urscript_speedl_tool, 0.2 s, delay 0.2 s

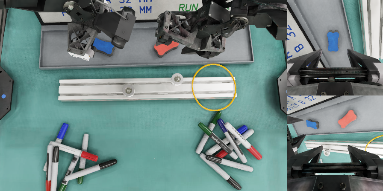R 65 527 225, -41 91 9, 90 42 -13, 66. L -131 595 273, 6 100 3, -29 5 -96, 66. Camera 681, -1 98 20, 100 1 0

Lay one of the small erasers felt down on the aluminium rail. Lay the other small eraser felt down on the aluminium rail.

speedl(in_tool([0.038, 0.005, 0.060, -0.33, 0.06, 0.62]), a=5) # right
rq_move(0) # right
speedl(in_tool([-0.016, -0.008, 0.018, -0.09, -0.08, 0.05]), a=5) # left
rq_move(0) # left
